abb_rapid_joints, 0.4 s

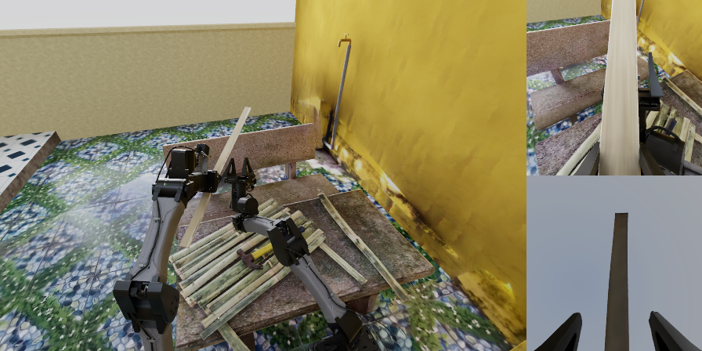R joints 25 151 124 86 25 117, 590 -68 372, 61 -20 76, 62 73 -30, 64. L joints -19 108 130 -50 16 -1, 470 42 398, 70 -54 -47, -55 -83 13, 32. Camera -226 77 901, 78 -23 -59, -29 -96 0
T_ROB_R: MoveAbsJ [25.0,151.0,123.7,86.3,25.3,116.8], vmax, fine, tool0;
T_ROB_R: g_MoveTo 64.2;
T_ROB_L: MoveAbsJ [-19.3,107.7,129.5,-50.2,16.0,-0.5], vmax, fine, tool0;
T_ROB_L: g_MoveTo 32.2;

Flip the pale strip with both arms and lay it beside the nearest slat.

T_ROB_R: MoveAbsJ [16.0,134.3,101.1,78.7,11.2,107.7], vmax, fine, tool0;
T_ROB_R: g_MoveTo 64.8;
T_ROB_L: MoveAbsJ [-19.2,107.7,130.3,-48.9,15.7,-0.9], vmax, fine, tool0;
T_ROB_L: g_MoveTo 0.0;
